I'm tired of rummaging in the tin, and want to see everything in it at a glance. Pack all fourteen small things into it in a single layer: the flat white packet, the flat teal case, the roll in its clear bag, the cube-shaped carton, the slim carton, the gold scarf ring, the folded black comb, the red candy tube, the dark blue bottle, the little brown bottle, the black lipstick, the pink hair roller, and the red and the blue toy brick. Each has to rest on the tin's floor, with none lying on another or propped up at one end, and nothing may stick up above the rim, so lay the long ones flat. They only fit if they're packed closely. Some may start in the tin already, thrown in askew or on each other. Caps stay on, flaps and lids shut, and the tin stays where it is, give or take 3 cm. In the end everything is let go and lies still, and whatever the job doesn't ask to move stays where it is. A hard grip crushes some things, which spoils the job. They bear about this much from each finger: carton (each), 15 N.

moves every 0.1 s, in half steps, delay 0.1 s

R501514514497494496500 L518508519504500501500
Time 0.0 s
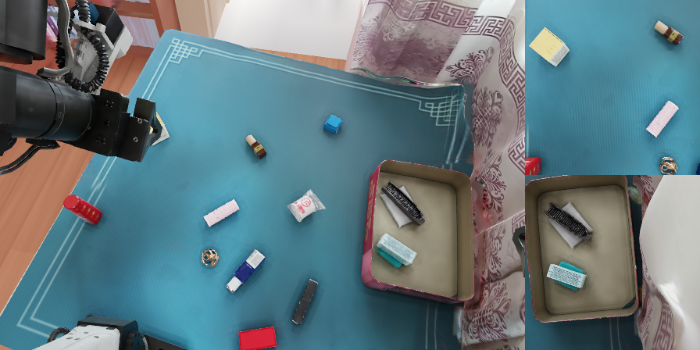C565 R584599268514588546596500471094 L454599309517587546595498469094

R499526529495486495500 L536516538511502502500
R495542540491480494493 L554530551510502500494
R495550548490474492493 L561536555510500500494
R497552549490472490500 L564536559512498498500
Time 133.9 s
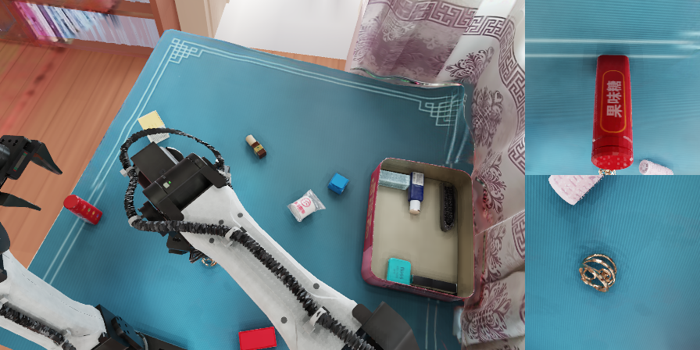C565 R478652280499600499599500485061 L405646303537593490528499596067

R482508501500510498500
R480508502502510500500
R482506501502508500500
R484502503502506500500
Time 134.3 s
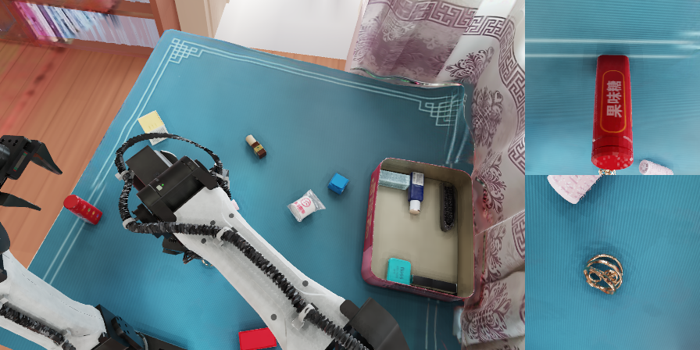C565 R476654279500600498598500481064 L405646303537593490528499596067

R487502505
R489500506
R489498506
R489498506
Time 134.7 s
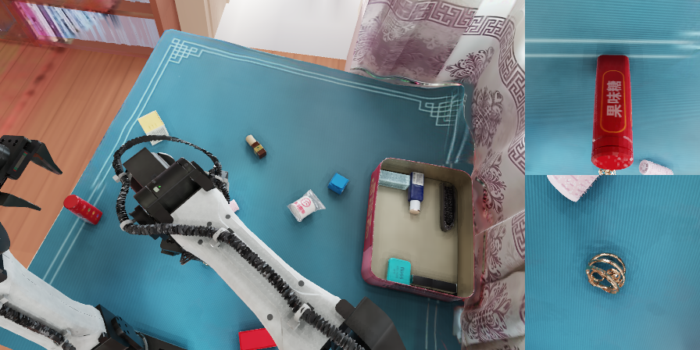C565 R476654279500600498598499479064 L405646303537593490528499596067

R491498506
R494500503
hold
hold
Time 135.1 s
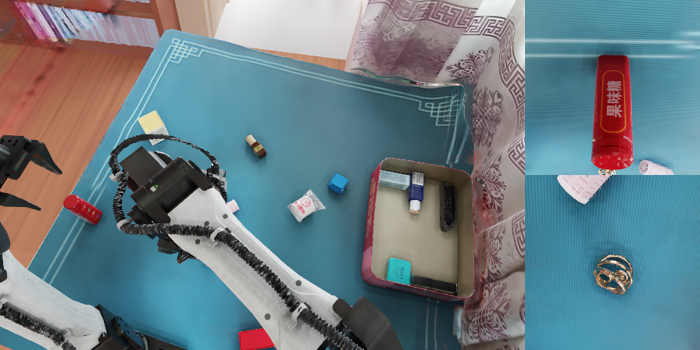C565 R475654280500600499598500479064 L405646303537593490528499596067

hold
hold
hold
hold
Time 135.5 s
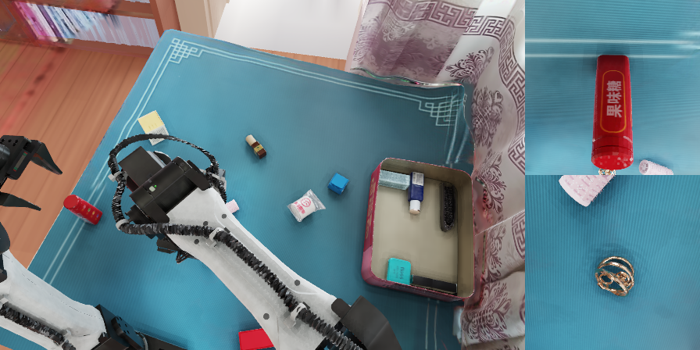C565 R474654280500600499598500478064 L405646303537593490528499596067

R495516505502500502500
R488534510505500505500
R486558511505500505500
R488574510505500505500
R488568510505500505500
R488558510505500505500
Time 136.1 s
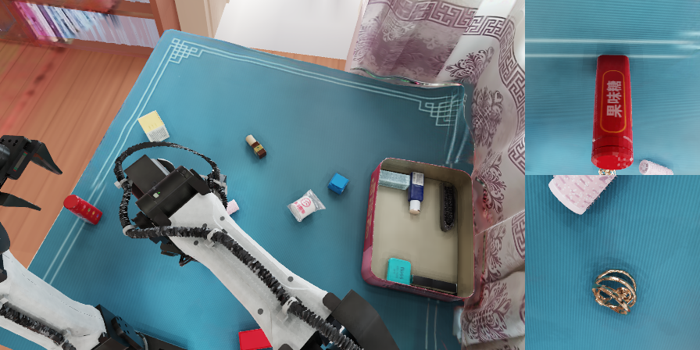C565 R474661280500600499598499478064 L405646303537593490528499596067

R488548510505500505500
R491544508505500505500
R495542505
R495534505
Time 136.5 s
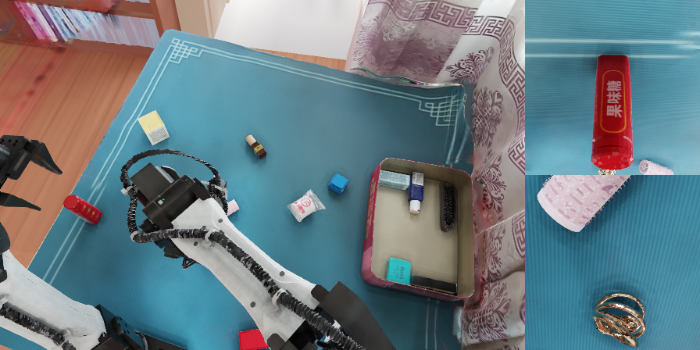C565 R474667280500600500598500478064 L405646303537593490528499596067

R495530505502500502500
R498528502
R502530498500500500500
R503532495
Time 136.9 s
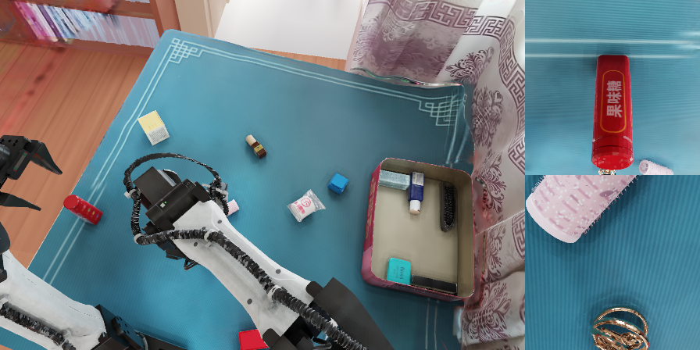C565 R474670280500600500598500478064 L405646303537593490528499596067

R502528498498500500500
R502524498
R498518500
R498514500
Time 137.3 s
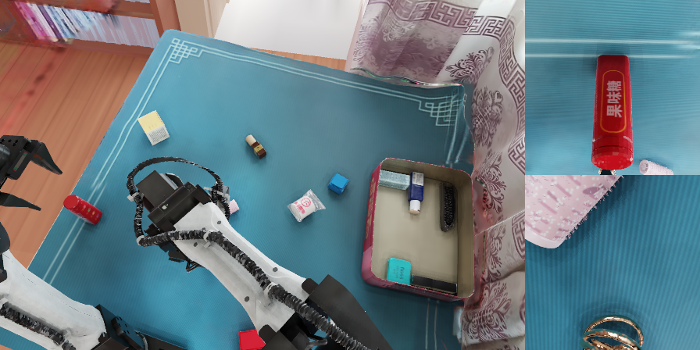C565 R475672280501600498598498478064 L405646303537593490528499596067

R498512500
R498512500
R498512500
R498508500
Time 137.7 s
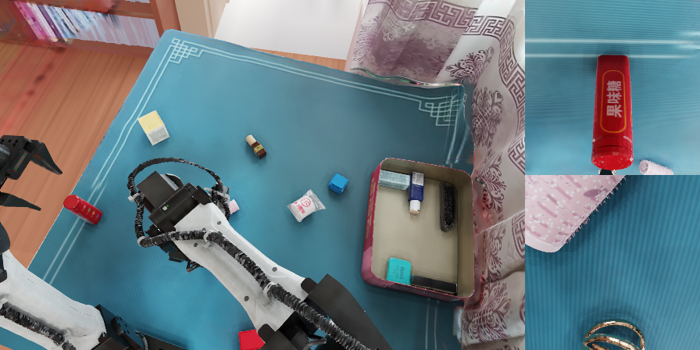C565 R475673280501600499598499478064 L405646303537593490528499596067

R498504500
hold
hold
hold
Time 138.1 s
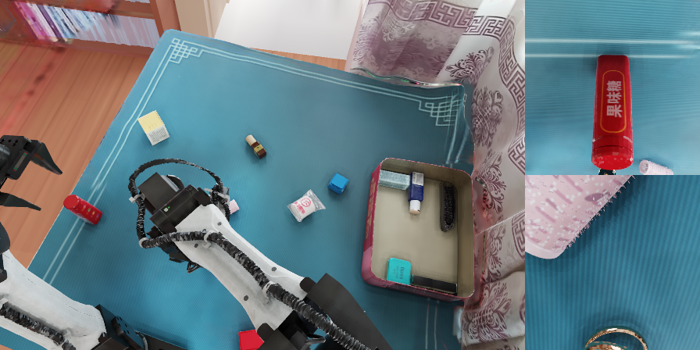C565 R474673280500600499598500478064 L405646303537593490528499596067

hold
R500500498500500500460
R500500498500500500460
R500500498500500500471
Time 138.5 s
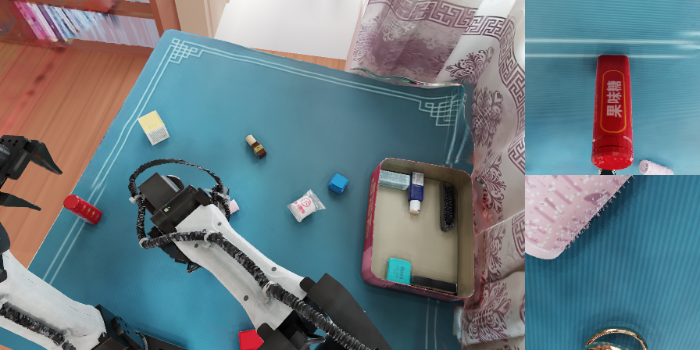C565 R474674280500600499598500478038 L405646303537593490528499596067

R500498500500500500484
R500498500500500500484
R500498500500500500484
R500478498
R500458498
R506426499
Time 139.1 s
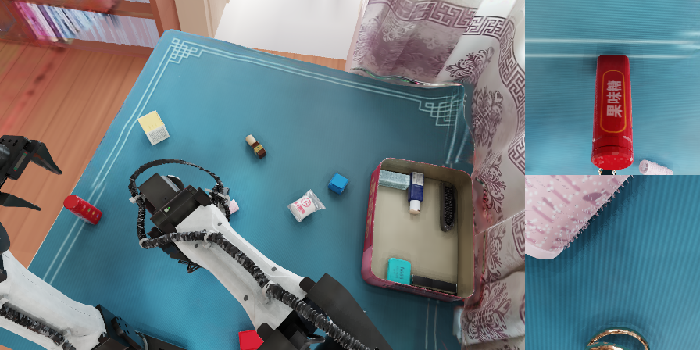C565 R474674280500600499598499478031 L405646303537593490528499596067

R510394500
R543374502
R578362502498498498490
R603376505500498500490
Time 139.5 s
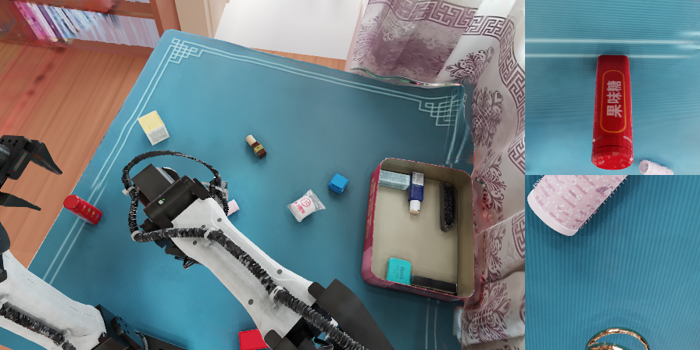C565 R476665280501600499598499478031 L405646303537593490528499596067

R609396514
R602422511
R600448501500492500490
R598464500500492498490
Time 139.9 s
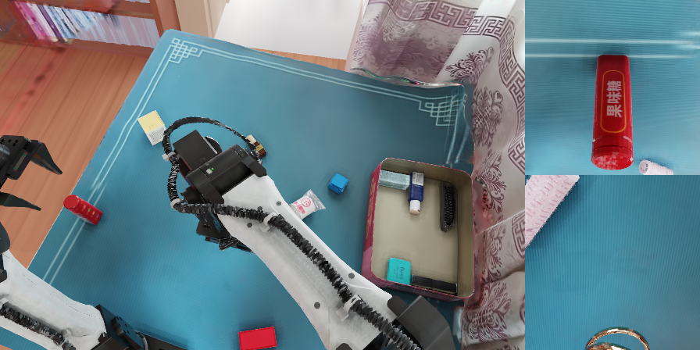C565 R491653285500600500597500475031 L405646303537593490528499596067

R598464502502492500490
R568462505505492503490
R567462508507492503490
R569464509507490503490
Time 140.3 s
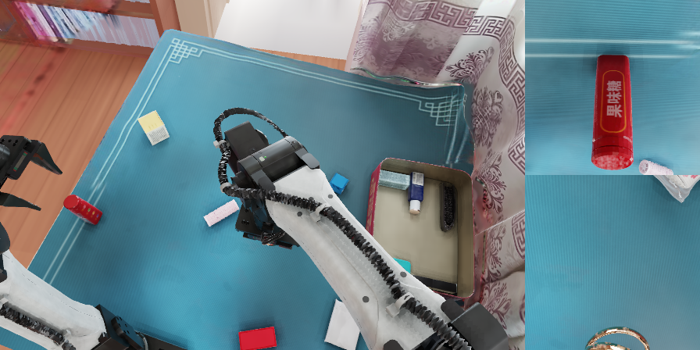C565 R505653286502600497597498475031 L405646303537593490528499596067

R583468511507490503490
R567468512507494505490
R568466514509492504490
R568468516509492504490
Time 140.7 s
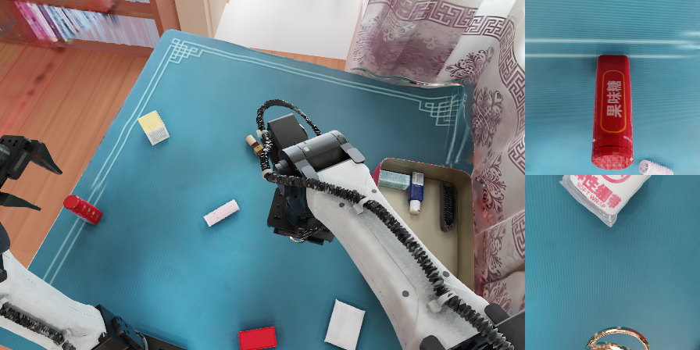C565 R517653287502600495597497475031 L405646303537593490528499596067

R580468515509490504490
R564468514511492504490
R564468514511492504490
R566468514511490504490
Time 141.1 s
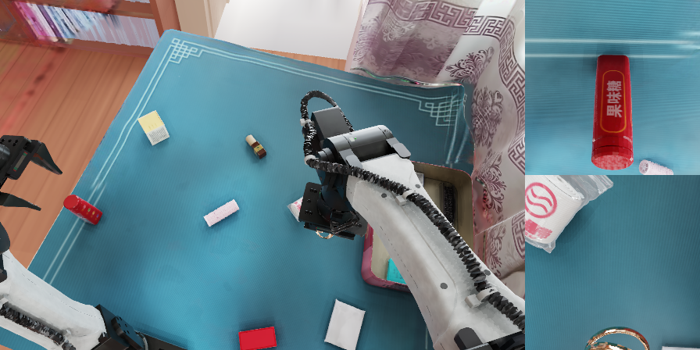C565 R529652289502600495597497475031 L405646303537593490528499596067

R578470516511492502490
R564470514511494502490
R566470514511492502490
R568470514511490502490
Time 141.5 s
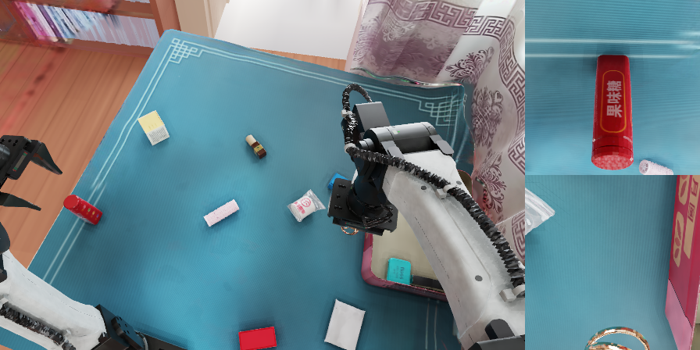C565 R540652291501600494597498475031 L405646303537593490528499596067

R581470517511490502490
R566470516511492502490
R565472518510492500490
R567472522512490500490
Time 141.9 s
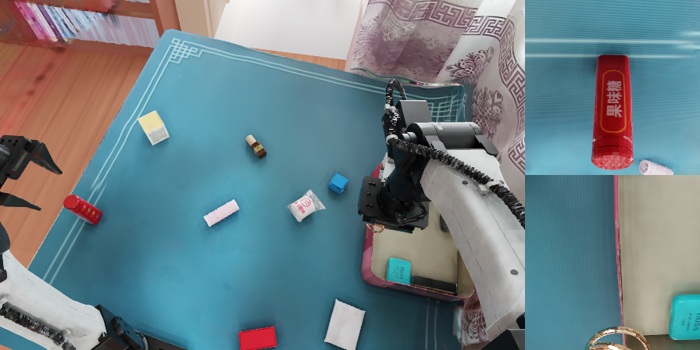C565 R552652292500600494597498475031 L405646303537593490528499596067

R579474528512490500490
R566476526510494500490
R560482527510492498490
R550490525508492499490
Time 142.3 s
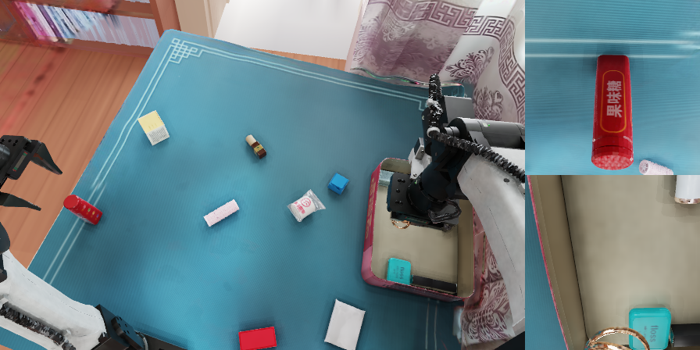C565 R563651293500600497597499475031 L405646303537593490528499596067

R550492525508492499490
R550490527508494499490
R546488526510494498490
R529486525510494498490
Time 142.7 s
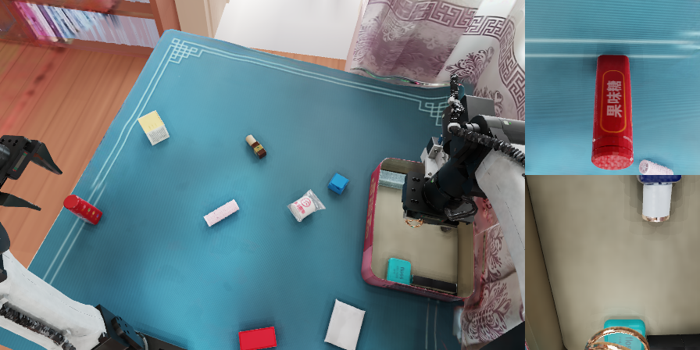C565 R569652294500600496597499476031 L405646303537593490528499596067

R522490520508494499490
R522492520508494499490
R525494522508496499490
R526494521508496499490
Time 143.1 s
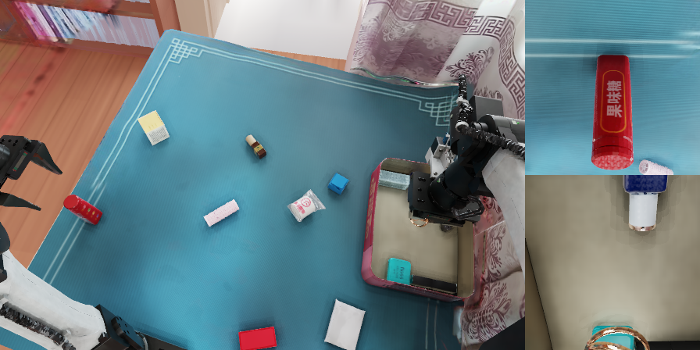C565 R571653295500600496597499478031 L405646303537593490528499596067

R526496521508496499490
R522494520508496499490
R518490521508496499490
R514486520508498499490
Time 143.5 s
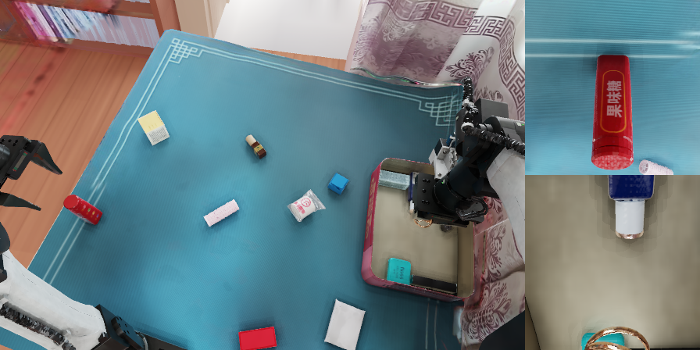C565 R574655295499600496598500478031 L405646303537593490528499596067

R512484520508498499490
R512484520510498498490
R512484518510498498490
R511488514508498499490
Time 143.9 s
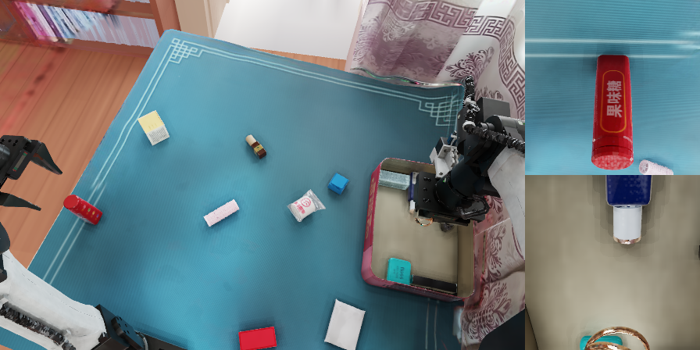C565 R574655296500600497598500478031 L405646303537593490528499596067

R506490509
R503492506
R500496502
R500496502
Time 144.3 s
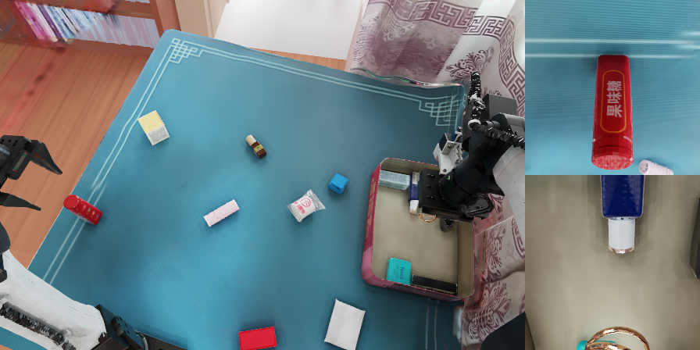C565 R575654297500600499598500479031 L405646303537593490528499596067

R500496502
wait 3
R501514506
R503530514506500497490
R502550512
R499568504
R496574489492500501490
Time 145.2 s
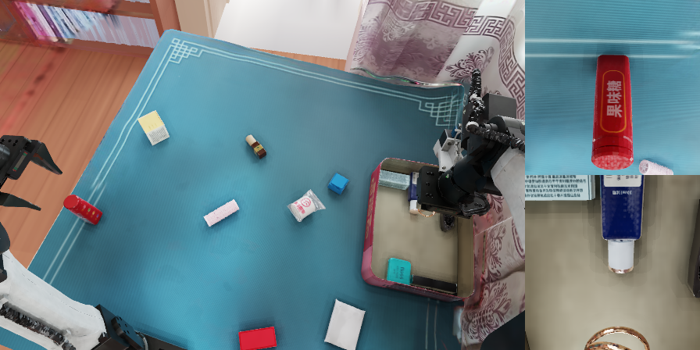C565 R576656300501600504598499479031 L405646303537593490528499596067

R495572483490500502490
R495560483490500502490
R493544483490500502490
R495532487492500501490
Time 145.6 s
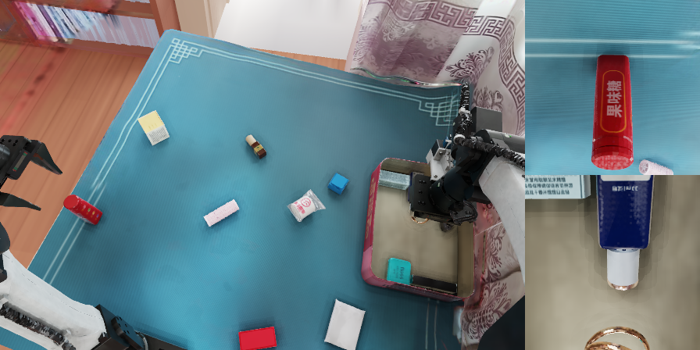C565 R576663299501600502598499479031 L405646303537593490528499596067

R495528485492500501490
R493526485492500501490
R493528483490500502490
R495524483490500502490
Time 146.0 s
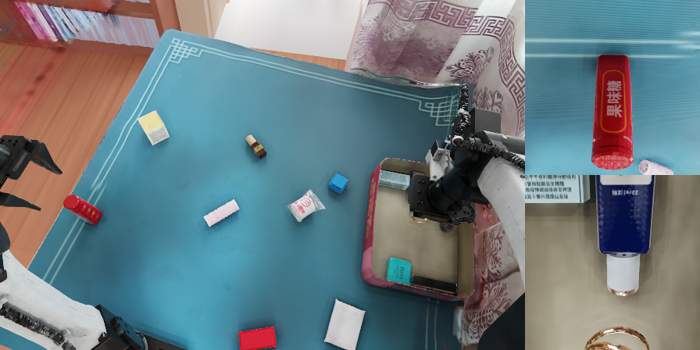C565 R576664299501600502598499479031 L405646303537593490528499596067

R496526491494500501490
R500524498500500500490
R501522506
R501516508
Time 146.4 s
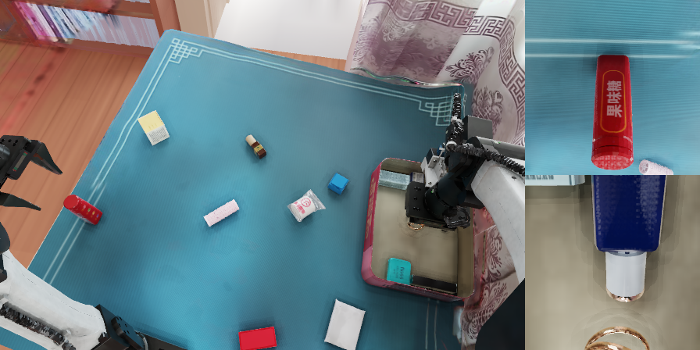C565 R575668297500600499598500479031 L405646303537593490528499596067

R499514506
R498514502
R498516498498500500490
R497516496
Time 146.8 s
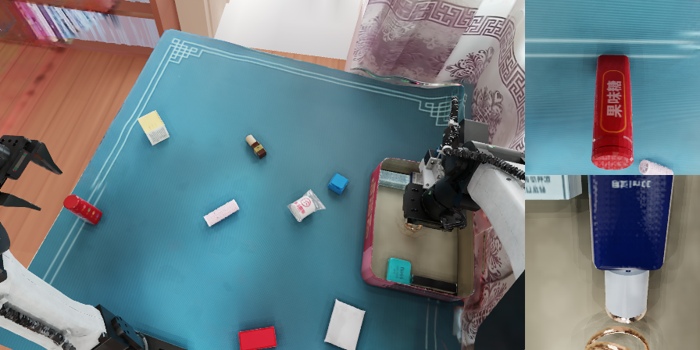C565 R576670298500600500598500479031 L405646303537593490528499596067

R499514496
R500508498
hold
hold
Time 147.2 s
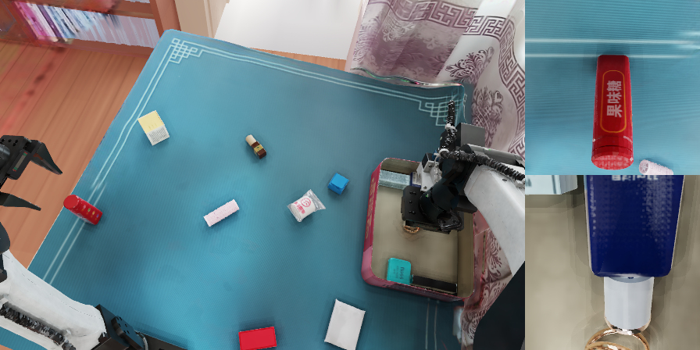C565 R575672297500600499598500479031 L405646303537593490528499596067

hold
hold
hold
R498500498500500500517
R500500498500500500517
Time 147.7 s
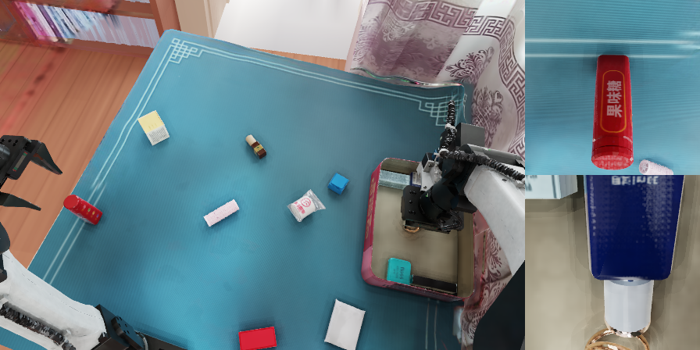C565 R575673298500600499598500479033 L405646303537593490528499596067

R500500498500500500512
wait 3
R500478502
R500456502
R498424502
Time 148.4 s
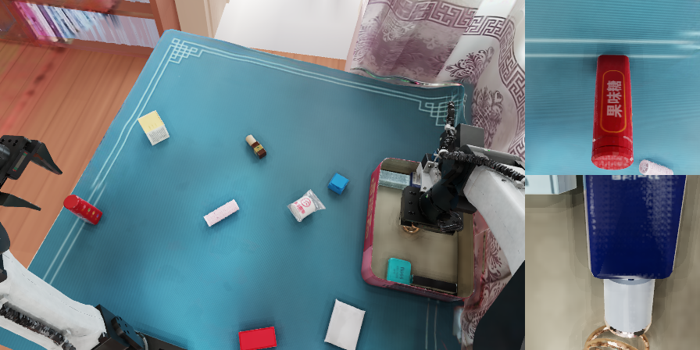C565 R575673297500600499598500479047 L405646303537593490528499596067

R498394500
R478380490506484499500
R458376473506470499500
R438392451502458500500
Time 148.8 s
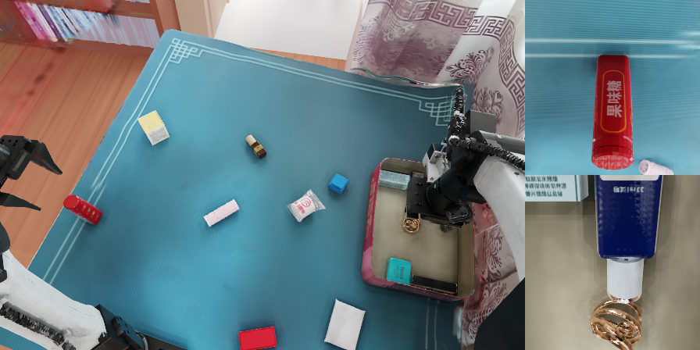C565 R575664298501600500598499481047 L405646303537593490528499596067

R429414436496452501500
R444444439492460501500
R447464435490460502500
R443470437494456503500
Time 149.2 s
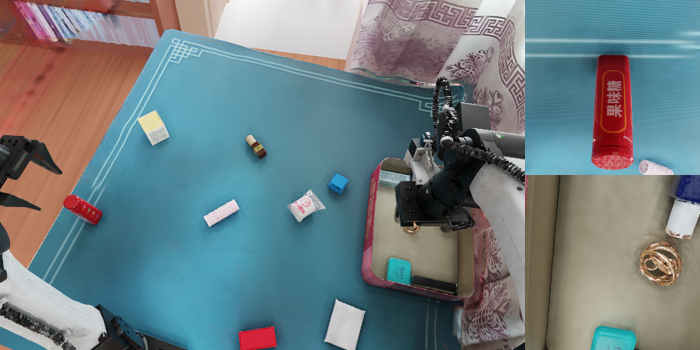C565 R566653293501600501600499502047 L405646303537593490528499596067

R433468435496450503500
R427462439500446502500
R430464440502444502506
R431472438500446502506
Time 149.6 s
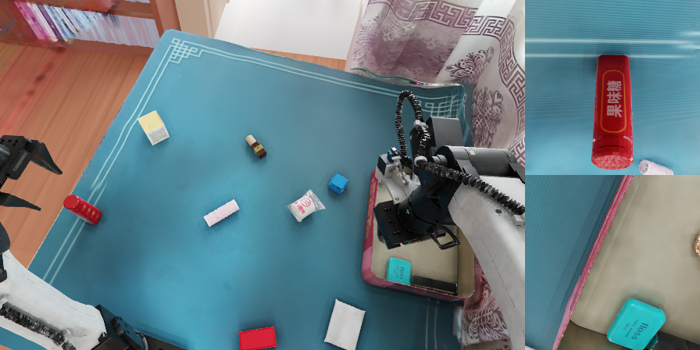C565 R556652285501600499597500526048 L405646303537593490528499596067

R433476439501446504500
R434478441501446504500
R432478442501446504500
R432478442503446504500
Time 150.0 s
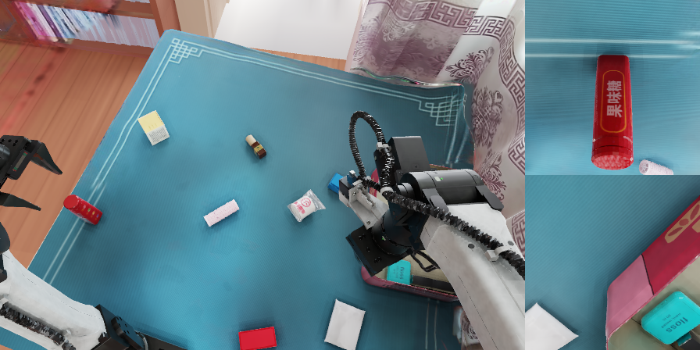C565 R546651277501600499586500551052 L405646303537593490528499596067

R430480442503446506500
R432480444503448506500
R433480446503448506500
R433480446503448506500
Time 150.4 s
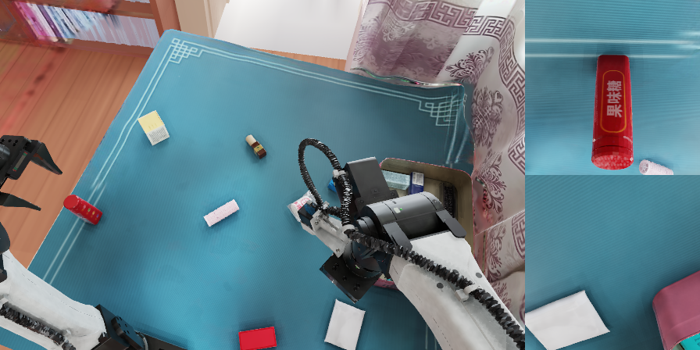C565 R535651270501600499568500573052 L405646303537593490528499596067

R433482446501448508500
R435482445501448508500
R435484445501450508500
R432484444503448507500
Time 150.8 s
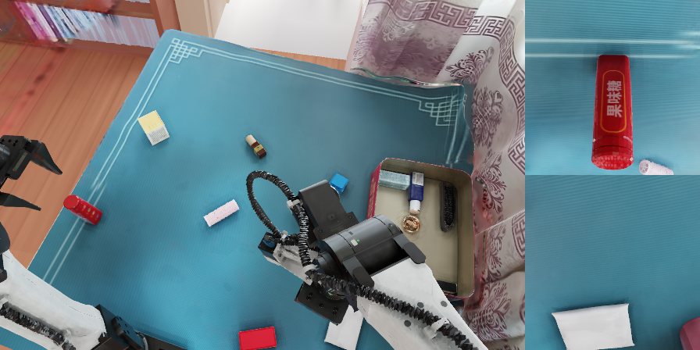C565 R524651263500600499546500589052 L405646303537593490528499596067

R433484446503448507500
R431486448504450509500
R434488452504452509500
R439490457504456509500
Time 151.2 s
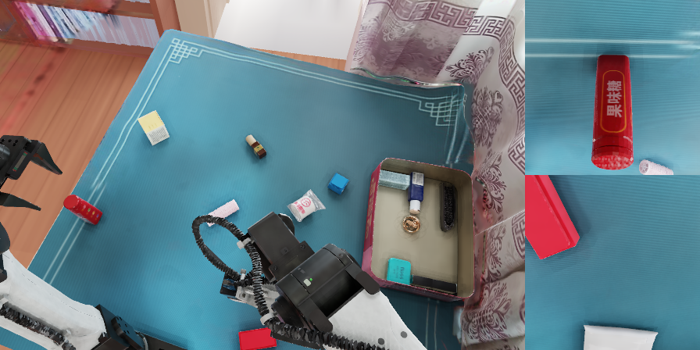C565 R513651254500600499520501598052 L405646303537593490528499596067

R451488469504466509500
R459492475504470509500
R463494478504474509500
R463496478502476510500
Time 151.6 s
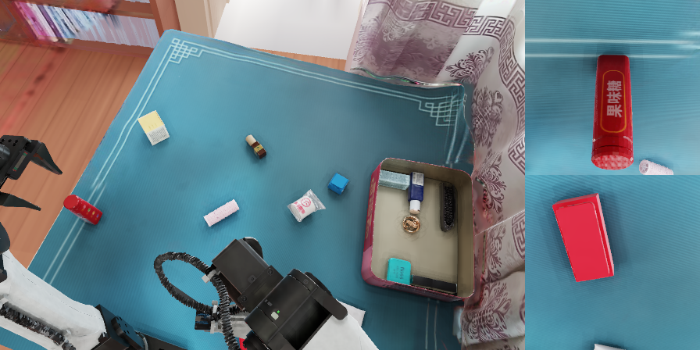C565 R506651250499600501501499600052 L405646303537593490528499596067

R468498482501480508500
R477496486501486506500
R481500487499488506511
R485506485499488504511
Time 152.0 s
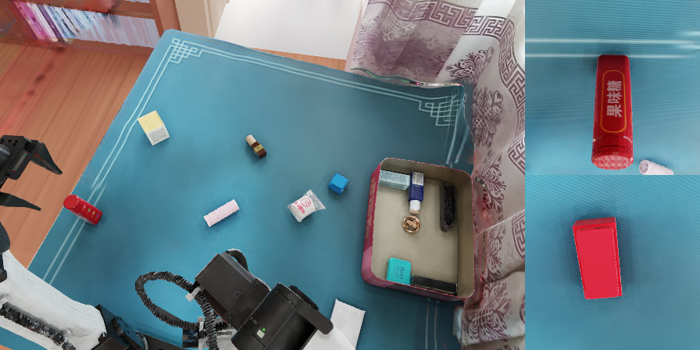C565 R502652247497600502492498600057 L405646303537593490528499596067

R485510485496488503506
R484510483496488503500
R485508487496490503500
R490504488496492503500
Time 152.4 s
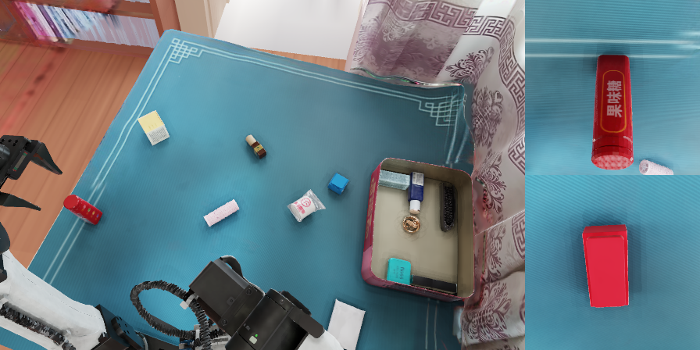C565 R501653246498600501488498599063 L405646303537593490528499596067

R490500490497494505500
R492498491499496504500
R492498491499496504500
R492496491499496504500
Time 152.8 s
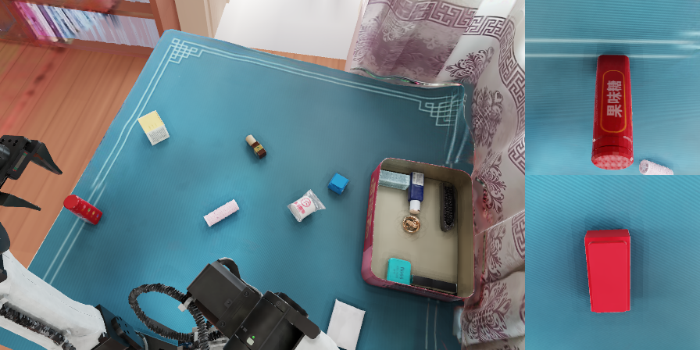C565 R500654246498600501487498599063 L405646303537593490528499596067

R493494493
R495494493
R495496495
R497496496
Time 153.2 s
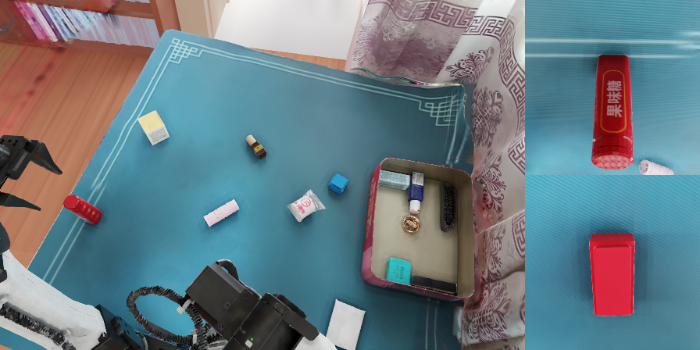C565 R500654245497600500486499599063 L405646303537593490528499596067

R498496498
R500496500
R500494502
R500496502
R500496502
hold
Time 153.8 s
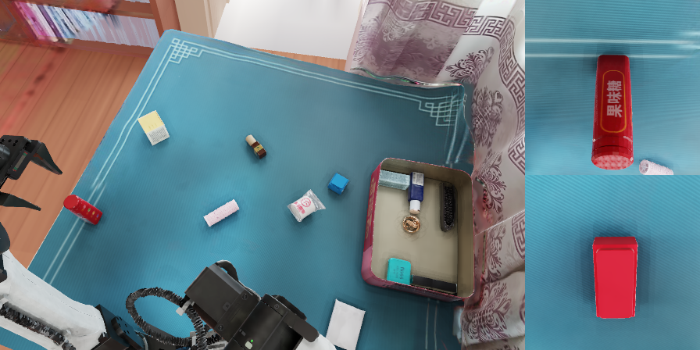C565 R499654245496600500485499599063 L405646303537593490528499596067

hold
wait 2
R489524508503500504500
R476548515506500509500
R478546512505500507500
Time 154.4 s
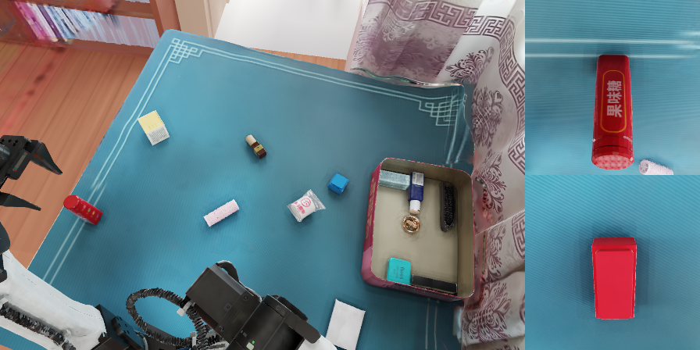C565 R499655245495600501485498599063 L405646303537593490528499596067

R480552512503500506500
R480554510
R487562505
R490558502
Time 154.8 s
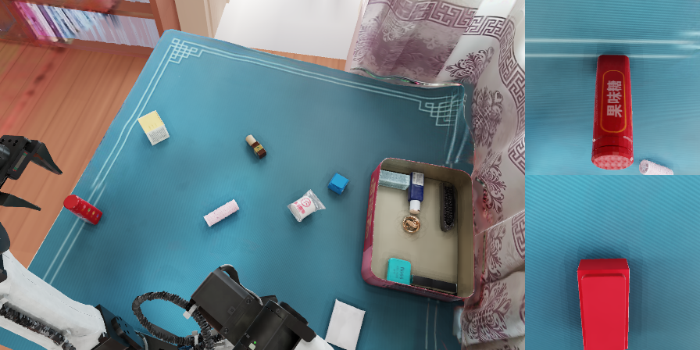C565 R498662246492600503485496599063 L405646303537593490528499596067

R488542502
R492534500498500498500
R495532497497500494500
R503534493495500493500
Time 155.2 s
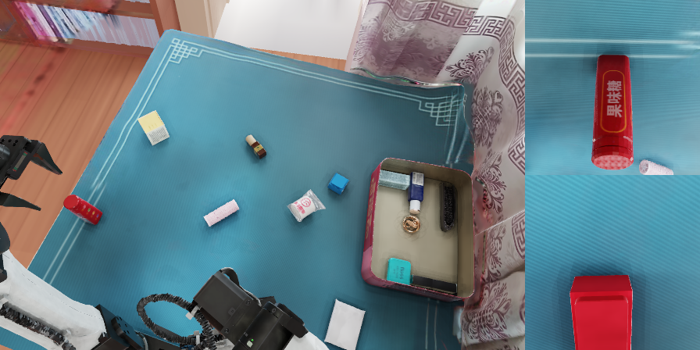C565 R497667246492600503485495599063 L405646303537593490528499596067

R506534491495500493500
R508534490495500493500
R506532491495500493500
R507530493495502493500
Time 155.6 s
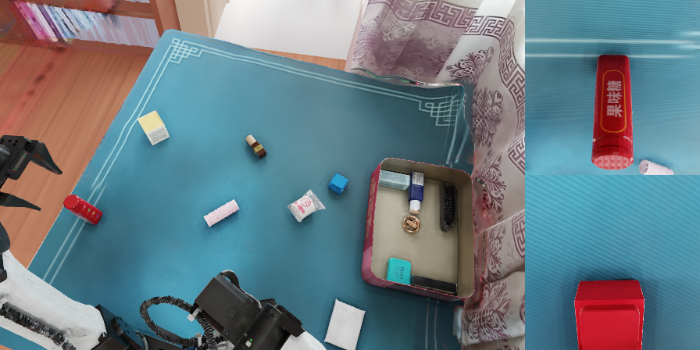C565 R498669245493600502484497599063 L405646303537593490528499596067

R505526493495502493500
R503522495495500493500
R501520496495500495500
R501518496497500494500
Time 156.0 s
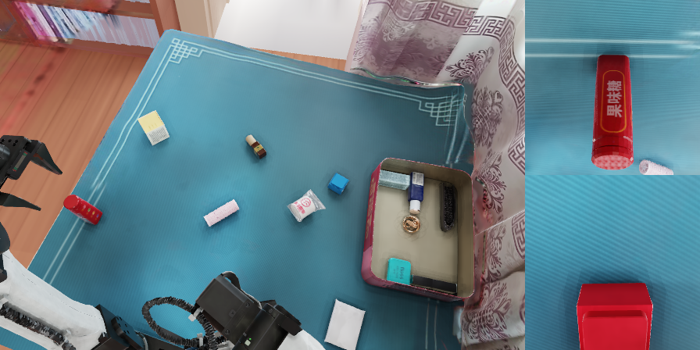C565 R498671245494600501484498599063 L405646303537593490528499596067

R501516496
R501516496497502494500
R504512497497502494500
R502508498
